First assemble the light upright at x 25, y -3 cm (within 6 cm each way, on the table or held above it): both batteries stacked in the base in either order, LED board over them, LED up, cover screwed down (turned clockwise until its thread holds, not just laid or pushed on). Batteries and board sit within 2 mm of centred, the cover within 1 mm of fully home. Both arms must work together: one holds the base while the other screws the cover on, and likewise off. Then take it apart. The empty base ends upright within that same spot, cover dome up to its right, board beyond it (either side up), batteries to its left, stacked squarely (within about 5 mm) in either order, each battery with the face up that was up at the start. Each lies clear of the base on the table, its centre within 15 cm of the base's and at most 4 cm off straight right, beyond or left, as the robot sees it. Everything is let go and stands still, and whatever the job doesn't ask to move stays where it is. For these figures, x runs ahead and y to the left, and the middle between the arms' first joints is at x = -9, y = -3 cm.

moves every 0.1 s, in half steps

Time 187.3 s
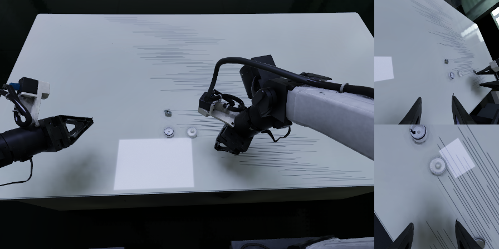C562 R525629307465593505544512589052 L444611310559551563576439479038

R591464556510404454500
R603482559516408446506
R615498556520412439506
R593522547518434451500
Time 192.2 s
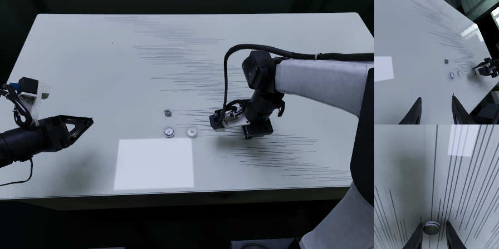C562 R544640317500600500488500599027 L444611310559551563576439479038

R500502496498500499493
R500502496497500501493
R500502496497500501493
R500502496497500501493
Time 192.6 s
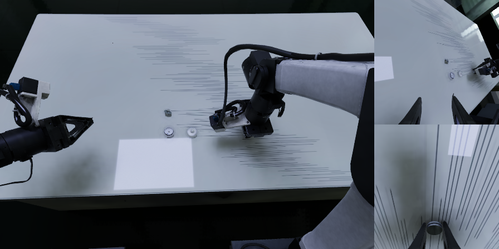C562 R544640317501600500488500599019 L444611310559551563576439479038

R501500498500500500493
R501502498500500500495
R501502498498500499495
R501502498498500499506
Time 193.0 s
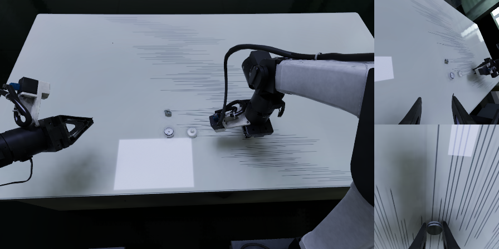C562 R544640317501600500488500599019 L444611310559551563576439479038

R499500497
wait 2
R498480499499500502500
R498458499501502503500
R481424513517514517500
R466392535535526529500
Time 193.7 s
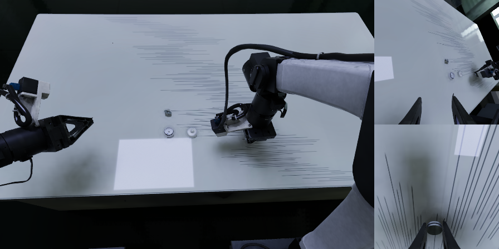C562 R545637313500600495490505599019 L444611310559551563576439479038

R441378541549540551500
R425388533551550570500
R413414521544548585500
R408426512536544594500
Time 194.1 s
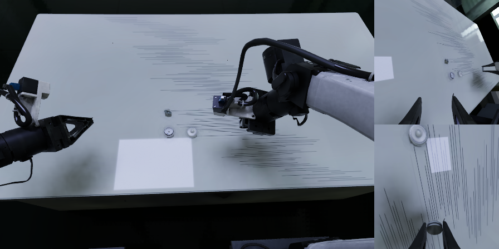C562 R536625318473593526515477596019 L444611310559551563576439479038

R404430506524534600500
R403428504518524603500
R402424501512512603500 L521494503500498487500
R405422496508502601500 L543490507500496476500
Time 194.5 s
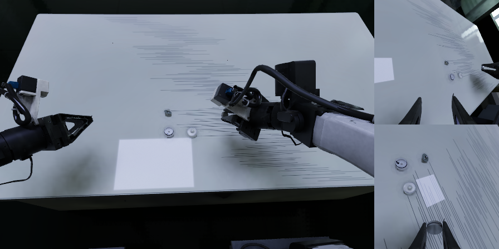C562 R524620321440566545539474589019 L444610311558548565576439477038

R407420492501488598500 L585484506493500448500
R410424485496478593500 L622486499481504423500
R412434481489464585500 L640486492461516404500
R412444472480456577500 L645494486439528394500
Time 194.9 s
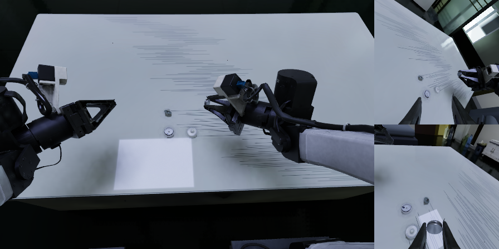C562 R512610324416529545542483589019 L462602317573523564554424465038

R414446471479446565500 L638504483419542399500
R412448466477438555500 L633510480406554408500
R423452471477440540500 L604514480410552432500
R435448479482444529500 L578508483419546451500
